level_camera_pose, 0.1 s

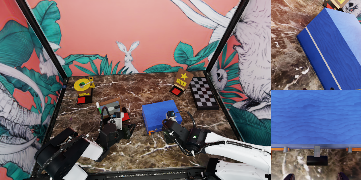R 168 725 309, -13 79 60, 98 0 21, 45. L -25 755 351, 67 35 65, 67 -65 -35, 27. Camera 827, -1 78 63, 100 1 0
R542681327487579560598500521045 L494689338567535565567435465027

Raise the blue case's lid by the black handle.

R541683329486579560598500522046 L494689338567535565567435465026
